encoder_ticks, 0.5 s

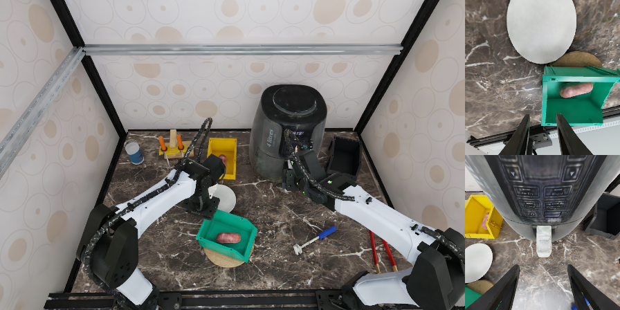R joints 32 79 60 -30 22 23, 352 -167 188, 71 -1 -71, -2 -100 0, 71. L joints -35 93 73 -68 0 -14, 242 141 126, 2 -2 -100, -34 -94 1, 40. Camera -121 58 884, 63 -2 -78, -2 -100 1
2412,2949,2726,1708,2299,2314,71,1649,3102,2875,1273,2047,1888,40

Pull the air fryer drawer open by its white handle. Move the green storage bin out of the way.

2412,2949,2726,1708,2299,2314,70,1646,3108,2876,1253,2047,1885,40
